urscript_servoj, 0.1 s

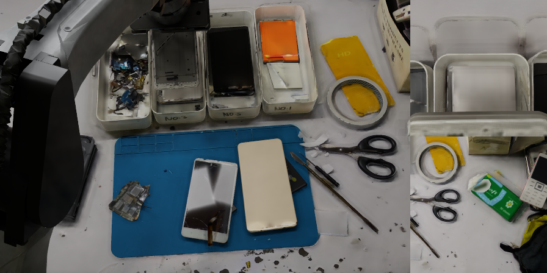R joints -14 76 99 -84 -7 -12, 272 -277 322, 48 0 -87, 0 -100 0, 93. L joints -19 126 109 -48 -11 -20, 509 85 113, 46 4 -89, 6 -100 -1, 62. Camera -4 5 704, 48 4 -88, 1 -100 -4
servoj([-0.2367, 1.3345, 1.7319, -1.4736, -0.1141, -0.2144]) # right
rq_move(0) # right
servoj([-0.3340, 2.1940, 1.9016, -0.8342, -0.1866, -0.3471]) # left
rq_move(84) # left

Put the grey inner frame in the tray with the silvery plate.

servoj([-0.3280, 2.2609, 1.8887, -0.7831, -0.1731, -0.3346]) # left
rq_move(114) # left
